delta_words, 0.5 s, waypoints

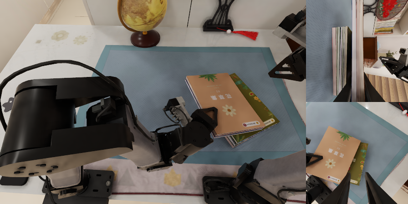R 335 353 310, -34 87 35, 80 7 60, 34. L 170 454 232, 67 23 70, 19 -97 13, 18. Camera 548, -2 86 51, 100 2 0

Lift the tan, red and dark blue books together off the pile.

R right 2 up 1 away 1 tipaway 0 close 1 L left 2 up 33 away 3 tipaway 2 ccw 1 tipright 4 close 18
